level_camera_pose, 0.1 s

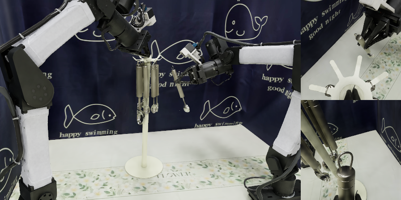R 103 227 856, -94 31 -10, -4 21 98, 15. L -11 120 780, 54 60 60, 74 0 -67, 0. Camera 550, 0 33 94, 100 -1 0
R526557464406531490496521598015 L497530445554560560574500433000

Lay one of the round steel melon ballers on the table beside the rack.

R526562469410543496503516599000 L497531445553561558574500433000
